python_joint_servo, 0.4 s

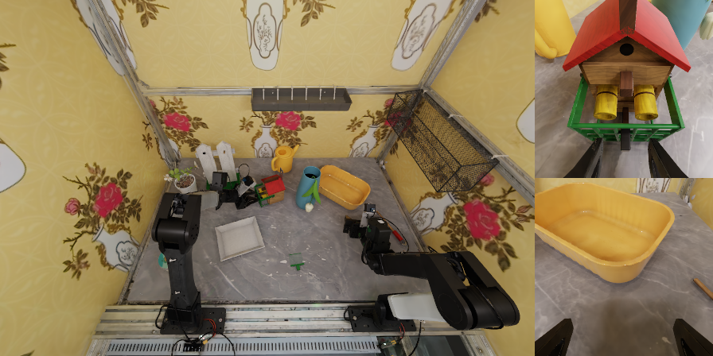R joints 3 83 12 42 9 4, 337 -317 53, 87 -12 -48, -13 -99 2, 88. L joints -6 122 72 0 50 44, 460 123 53, 31 -81 -49, -93 -36 0, 40. Camera -59 61 802, 64 0 -77, -1 -100 -1
right.servo_j([0.052, 1.450, 0.215, 0.733, 0.165, 0.074])
right.gripper.move(0.088)
left.servo_j([-0.111, 2.128, 1.250, -0.006, 0.879, 0.761])
left.gripper.move(0.040)

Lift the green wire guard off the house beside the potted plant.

left.servo_j([-0.111, 2.127, 1.252, -0.011, 0.880, 0.763])
left.gripper.move(0.000)
